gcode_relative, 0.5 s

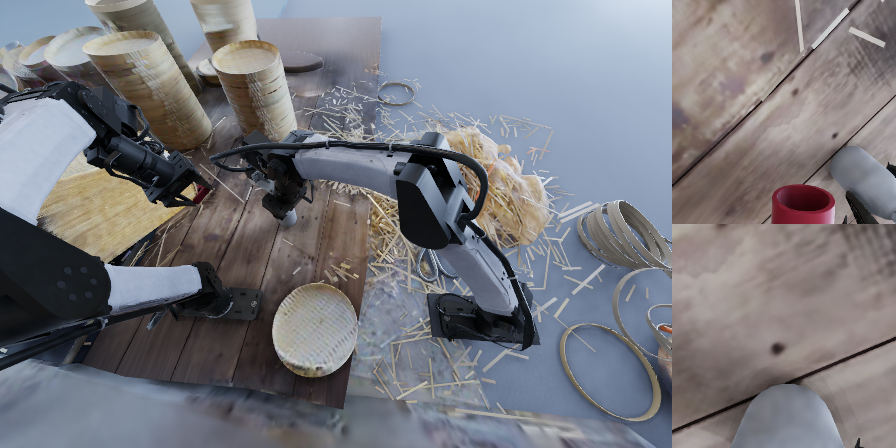R 249 191 59, 14 33 -93, 89 -46 -4, 53. L 213 358 161, 22 -19 -96, 67 -68 29, 50. Camera -75 3 564, 49 6 -87, 7 -100 -3

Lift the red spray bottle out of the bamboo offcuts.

T1 G91 G1 X-0.9 Y-1.4 Z-1.9 A3.0 B-1.6 C-0.3 S91.8
T2 G91 G1 X2.6 Y-16.5 Z2.4 A-14.6 B5.7 C10.3 S45.4
